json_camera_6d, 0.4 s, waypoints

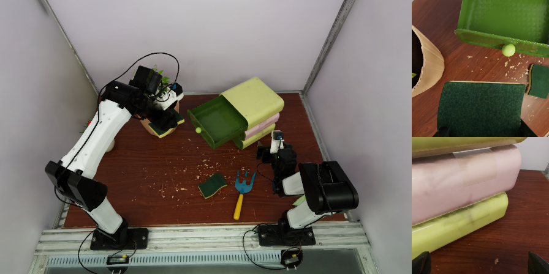R 278 28 974, -1 -60 80, 100 -5 -2, 89. L -129 -60 794, 35 21 91, 70 60 -40, 52. Camera 920, -1 -56 -83
{"right": {"position": [0.278, 0.028, 0.974], "rotation": [-0.054, -0.801, -0.596, 0.998, -0.052, -0.020], "gripper": 0.089}, "left": {"position": [-0.129, -0.060, 0.794], "rotation": [0.628, -0.776, -0.062, 0.697, 0.596, -0.399], "gripper": 0.052}}

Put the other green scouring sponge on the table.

{"right": {"position": [0.278, 0.028, 0.974], "rotation": [-0.054, -0.801, -0.596, 0.998, -0.052, -0.020], "gripper": 0.089}, "left": {"position": [-0.236, 0.026, 0.826], "rotation": [0.642, -0.759, -0.112, 0.660, 0.620, -0.424], "gripper": 0.042}}
